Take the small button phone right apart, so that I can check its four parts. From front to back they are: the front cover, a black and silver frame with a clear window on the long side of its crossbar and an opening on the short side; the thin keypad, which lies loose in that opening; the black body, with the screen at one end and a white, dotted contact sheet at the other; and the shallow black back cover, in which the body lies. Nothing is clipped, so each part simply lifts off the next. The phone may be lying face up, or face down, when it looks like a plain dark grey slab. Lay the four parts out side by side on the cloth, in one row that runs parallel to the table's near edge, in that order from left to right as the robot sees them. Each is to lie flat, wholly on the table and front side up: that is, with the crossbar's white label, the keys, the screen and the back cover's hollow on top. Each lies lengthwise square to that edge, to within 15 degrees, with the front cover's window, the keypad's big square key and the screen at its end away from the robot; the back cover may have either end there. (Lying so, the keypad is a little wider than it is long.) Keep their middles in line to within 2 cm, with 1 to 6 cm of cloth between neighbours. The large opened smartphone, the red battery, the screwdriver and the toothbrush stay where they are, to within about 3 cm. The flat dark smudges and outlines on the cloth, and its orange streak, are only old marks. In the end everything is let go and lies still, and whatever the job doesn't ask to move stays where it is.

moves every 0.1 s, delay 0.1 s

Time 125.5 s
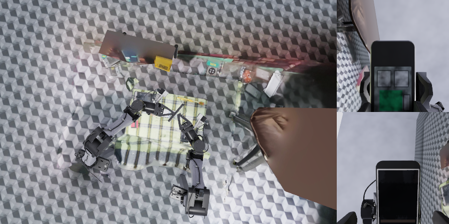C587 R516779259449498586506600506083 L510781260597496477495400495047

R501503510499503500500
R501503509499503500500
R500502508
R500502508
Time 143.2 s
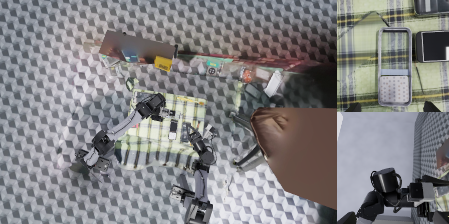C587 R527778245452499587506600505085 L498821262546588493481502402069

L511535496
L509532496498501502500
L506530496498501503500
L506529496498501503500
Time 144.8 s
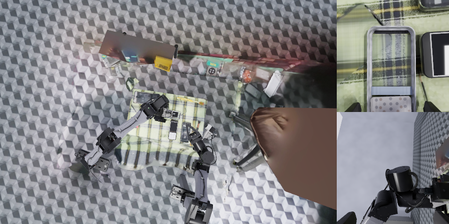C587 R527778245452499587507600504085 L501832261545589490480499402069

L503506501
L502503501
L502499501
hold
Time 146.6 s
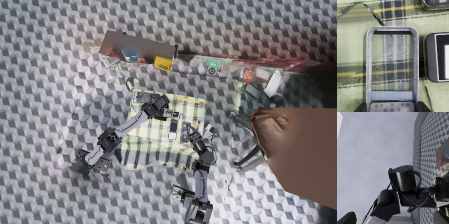C587 R527778245452499587507600504085 L502833261544589491480500402053

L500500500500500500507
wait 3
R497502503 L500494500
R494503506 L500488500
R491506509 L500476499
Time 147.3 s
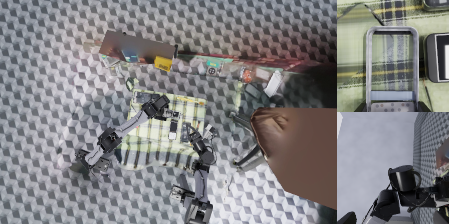C587 R527778245452499587507600504085 L502833261545589491480500402053

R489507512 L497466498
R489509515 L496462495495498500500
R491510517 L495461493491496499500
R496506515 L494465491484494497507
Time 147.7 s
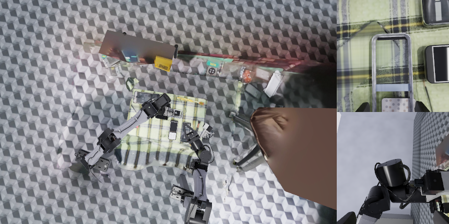C587 R523780246450500587506600503085 L504825263547588492481501402050

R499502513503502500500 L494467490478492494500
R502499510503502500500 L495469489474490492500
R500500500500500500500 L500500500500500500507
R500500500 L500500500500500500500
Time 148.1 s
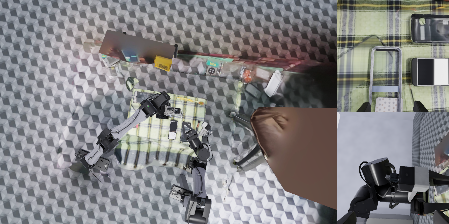C587 R522781248450501587506600503085 L506818261552584484487490401047

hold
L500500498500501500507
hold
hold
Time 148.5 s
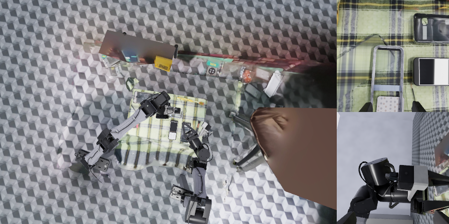C587 R522781248450501587506600503085 L506818261551585486487491401043

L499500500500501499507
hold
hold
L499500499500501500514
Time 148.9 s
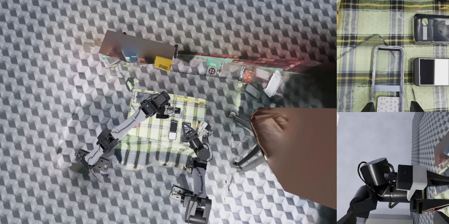C587 R522781248450501587506600502085 L506818262552585486487491401040

hold
L499500499499501500494
L499500499499501500494
L499500499499500500494
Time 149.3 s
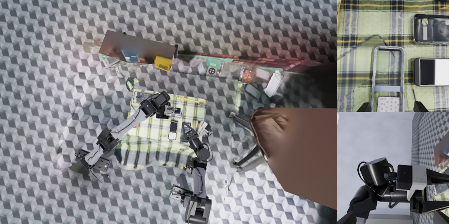C587 R522782248450501587506600502085 L506818262552584486487492401046

hold
L499500499499500500495
hold
hold
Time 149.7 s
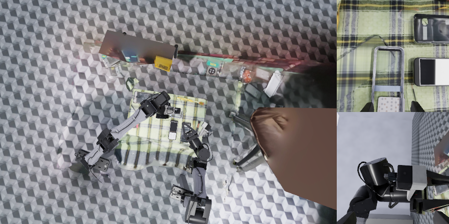C587 R522782248450501587506600502085 L506818262552584486487492401041

hold
hold
hold
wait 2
L493510501503502502527
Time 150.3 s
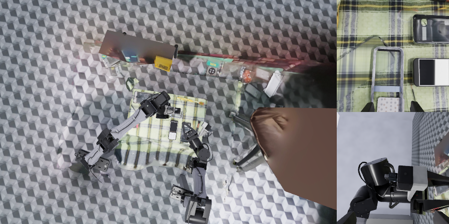C587 R522781248450501587506600502085 L506817261552584485486491401041

L487519503506503504527
L486525505508504504515
L492519509511504502500
L499507514513503499500
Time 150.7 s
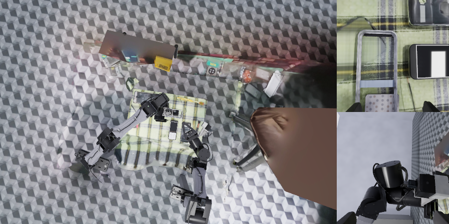C587 R522781248450501587506600502085 L502827259546587482483488402067

L505501514512501498500
L508500512510500498500
L509500511508499498500
L506500510507499499500
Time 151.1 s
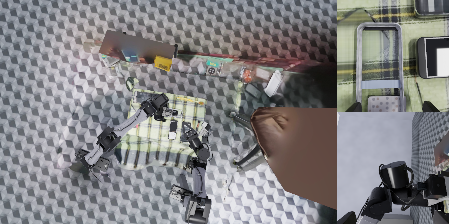C587 R522781248450501587506600502085 L502830260546587486481494402067

L504500508506499500500
L503501506505499500500
L503501506505499500500
L503501506505499500500
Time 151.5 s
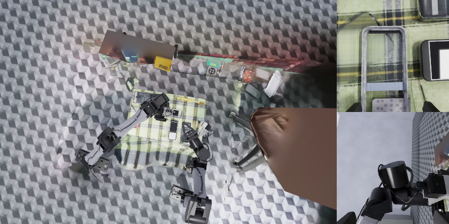C587 R522781248450501587506600502085 L502830261547587487481495402067

L503504505504499501500
L504507503503499501500
L504507501
L505509500
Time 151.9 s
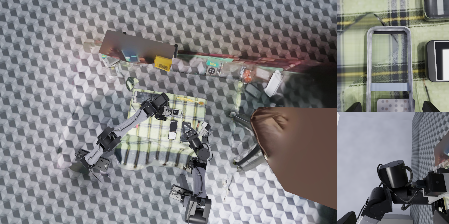C587 R522781248450501587506600502085 L503830262548587490482498402067

L506512499
L505512500
L504510500
L503506501
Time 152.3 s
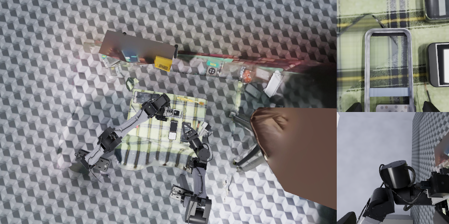C587 R522781248450501587506600502085 L504831262547588490481498402067

L503504502
L503503501
L503503501
L502502501
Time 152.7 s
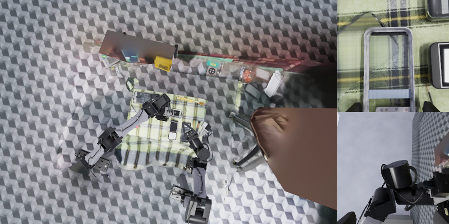C587 R522781248450501587506600502085 L504832262547588490482499402067

L502500501
L502498502
L502497502
L502497502
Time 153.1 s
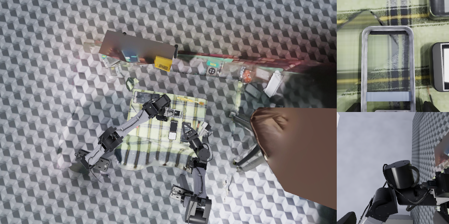C587 R522781248450501587506600502085 L504833262546588490482498402067

L501497501
hold
hold
hold
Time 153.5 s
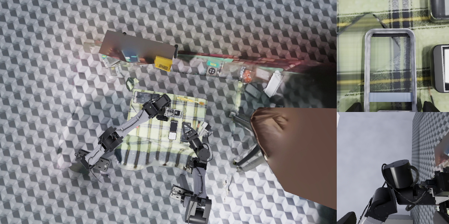C587 R522781248450501587506600502085 L505833262547588491482499402067

L500500500500501500495
L500500500500501500495
L500500500500501500491
L499500500500500500491
L499501499500500500491
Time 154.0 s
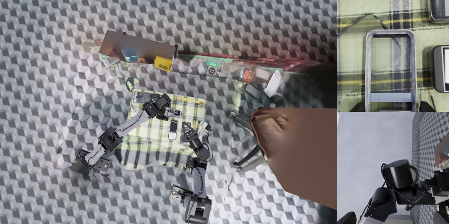C587 R522781248450501587506600502085 L505833262547588491482499402058

L499501499500500500491
L499501499500500500491
L499501499500500500491
L499501499500500500495
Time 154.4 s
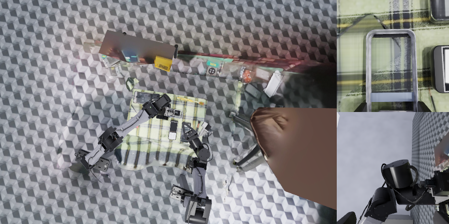C587 R522781248450501587506600502085 L505833262547588491482499402053

L499501499500500500495
L499501499500500501495
L498501499500500501506
L498501499
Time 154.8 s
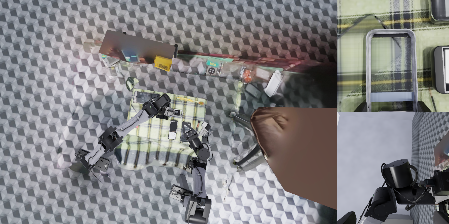C587 R522781248450501587506600502085 L505833262547588491482500402053

L498501499
L498501499
L498501499
L498501499
L498501499
L498501499
L498501499
R501500505502501500500 L498495499
R502500509503502500500 L498489499
R501500509503502500500 L498476499
R501502508502502500500 L499462499
R501508506 L500453499497499498500
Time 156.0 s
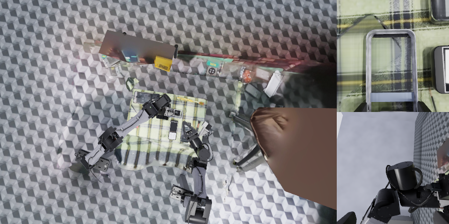C587 R523779249451498587507600506085 L504832262546588491482499402053

R500510505 L503446499494497495500
R500510505 L505447499488494491500
R500510505 L505448497481491488500
R500509504 L506450496477488486500
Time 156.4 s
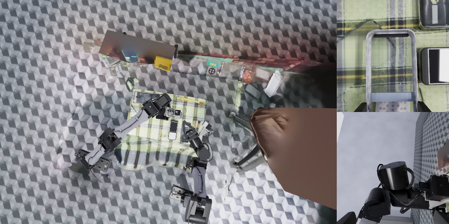C587 R523779249451498587507600506085 L505826261546588487484493401053

R499504502 L504451499475487485500
L504450500474486484500
L506447499474486483500
L507446497474487483500
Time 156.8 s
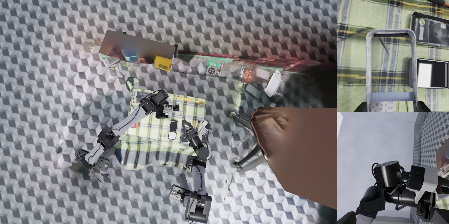C587 R523781250452499588507600505085 L505821260555580475496472404053

L508444497475487482500
L508442499476487481500
L508441500476487480500
L509439503477487480500
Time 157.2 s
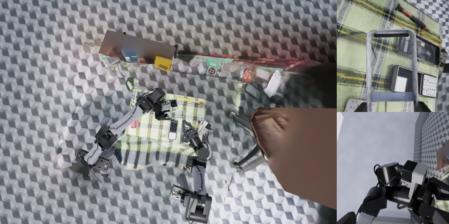C587 R523781250452498588507600506085 L505816257564568465507449414053

L509439504477487479500
L510438505478487479500
L509438505478487479500
L509436507479488478500
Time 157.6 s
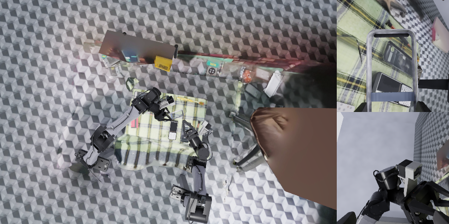C587 R523781250452498588507600506085 L506811256575553462515429431053

L509434507479488478500
L508433508480488477500
L507432508481489477500
L506430509482489477500
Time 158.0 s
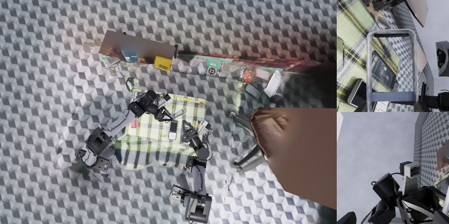C587 R523781250452498588507600506085 L507806255586536464517413453053

L506429509483489477500
L505429508485490478500
L504431506487491479500
L503435506491492481500
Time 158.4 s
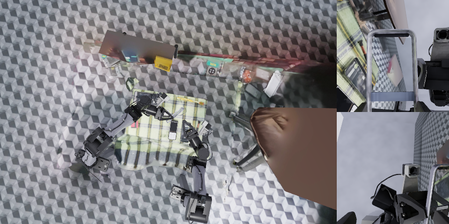C587 R523781250452498588507600506085 L508800256594519470512403477053

L501441507497494484500
L501444505498494485500
L501447503498494486500
L501449502497493486500
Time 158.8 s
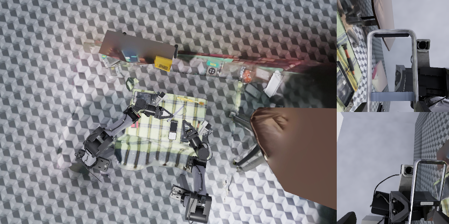C587 R523781250452498588507600506085 L508794257596509475506401490053

L502450501496493486500
L502453501499495487500
L501455502503497488500
L500458503505498489500
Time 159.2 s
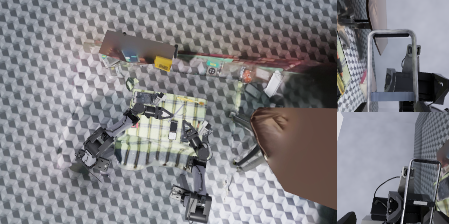C587 R523781250452498588507600506085 L509791256598503480503400500053

L499461503507498491500
L499463502507498491500
L499464502507498492500
L499467501507499492500
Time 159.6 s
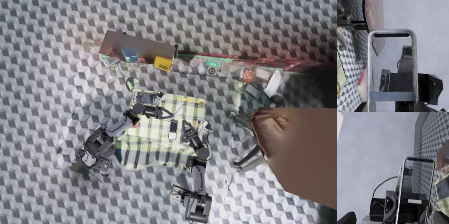C587 R523781250452498588507600506085 L509788257598500481500400500053

L500476501505499494500
L501488502503500497500
L501497503
L501499502
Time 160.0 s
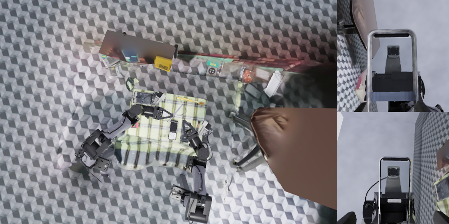C587 R523781250452498588507600506085 L509781257598495482494400495053

L501499502
L501500502
L501502502
L500503501
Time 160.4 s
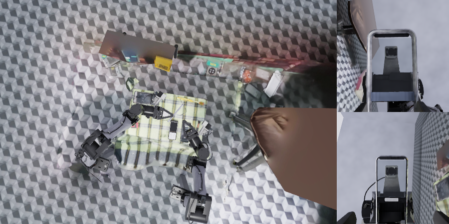C587 R523781250452498588507600505085 L509780257598495482493400494053

L500505501
L500505500
L500505501
L500505500
L500505500
L500504500
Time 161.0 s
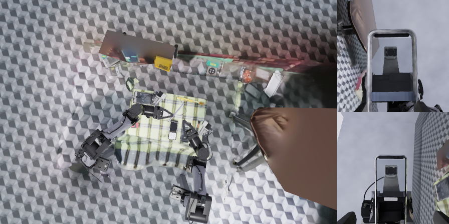C587 R523781250452498588507600505085 L509780257598495482494400494053

L500504500
L500503500
L500503499
L500503499
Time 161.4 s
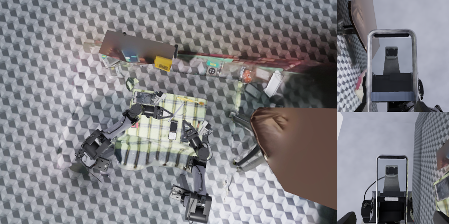C587 R523781250452498588507600505085 L509780257598495482494400495053

R493499511 L500502499
R488498520499500501500 L500503500
R489496521 L500502500
R492490522 L500502500
R496488521502504501500 L500502500
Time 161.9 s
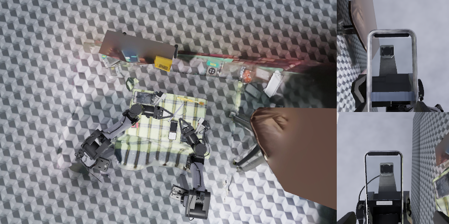C587 R518783254449501586506600502085 L509780257598495482494400495053

R496488521502504501500 L500502500
R497490519501503501500 L500502500
R500490516501503500500 L500502500
R501490515502503500500 L500502500
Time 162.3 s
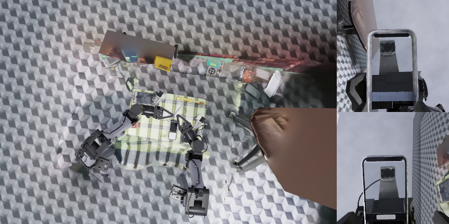C587 R515782258450501586505600502085 L509780257598495482494400494053

R500491514502503500500 L500502500
R500491512502503500500
R500491512502503500500 L500502500
R501490513503503500500 L500502500
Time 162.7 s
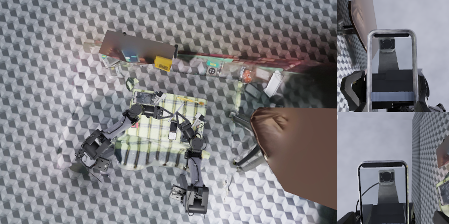C587 R514782261450501587505600501085 L509780257598495482494400494053

R501490512503502500500 L500502500
R502490510503502500500 L500502500
R503489507503502500500
R503489506503502500500
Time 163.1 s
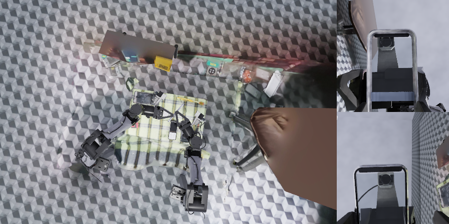C587 R513783262450502587505600501085 L509780257598495482494400494053

R503489506503502500500
R503489506503502500495
R503490505502502500495
R502495503501501500491
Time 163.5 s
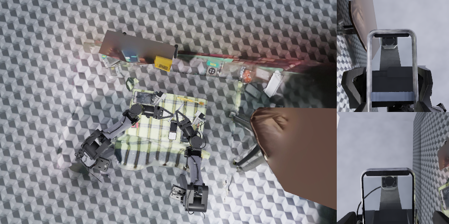C587 R514781263451500587505600503082 L509781257598495482494400494053

R501499501500501500491
R500500500500500500491
R500500500500500500493
R500500500500500500495
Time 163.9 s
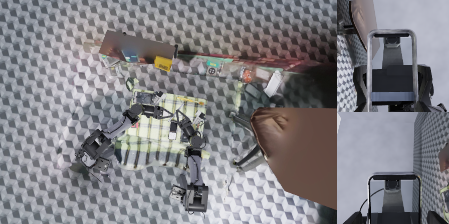C587 R514780264452500588505600503070 L509781257598495482494400495053

hold
hold
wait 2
R499500500500500500495
R499500500500500500495
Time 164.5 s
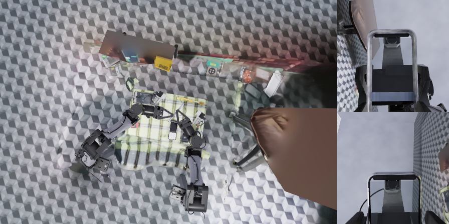C587 R514780264452500588505600503066 L509781257598495482494400495053

R500500500500500500491
R500500500500500500491
R500499500500500500491
R500500500500500500491
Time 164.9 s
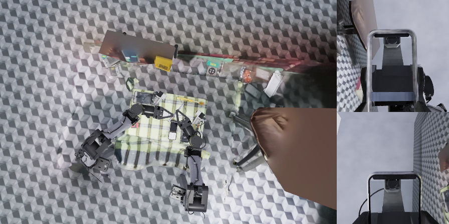C587 R514780264452500588505600503054 L509781257598495482494400495053

R500499500500500500491
R500499500500500500491
R500499500500500500495
R500499500500500500495
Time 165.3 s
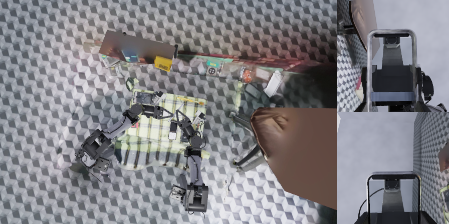C587 R514780264452500588505600503052 L509781257598495482494400495053

R500499500500500500495
R500499500500500500506
hold
hold
